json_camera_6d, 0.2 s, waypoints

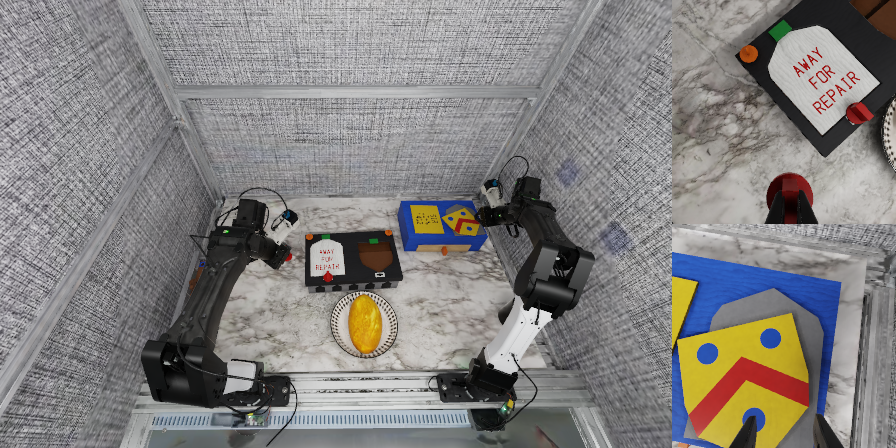R 508 -27 966, -12 2 99, 98 -16 12, 35. L -145 82 788, 33 21 92, 79 47 -39, 8. Camera 889, 0 -63 -77
{"right": {"position": [0.508, -0.027, 0.966], "rotation": [-0.159, -0.987, 0.002, 0.980, -0.158, 0.118], "gripper": 0.035}, "left": {"position": [-0.145, 0.082, 0.788], "rotation": [0.515, -0.857, 0.012, 0.792, 0.470, -0.390], "gripper": 0.008}}

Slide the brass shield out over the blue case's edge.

{"right": {"position": [0.477, -0.055, 1.008], "rotation": [-0.255, -0.967, -0.022, 0.943, -0.254, 0.217], "gripper": 0.036}, "left": {"position": [-0.156, 0.089, 0.790], "rotation": [0.497, -0.866, 0.058, 0.818, 0.445, -0.365], "gripper": 0.000}}
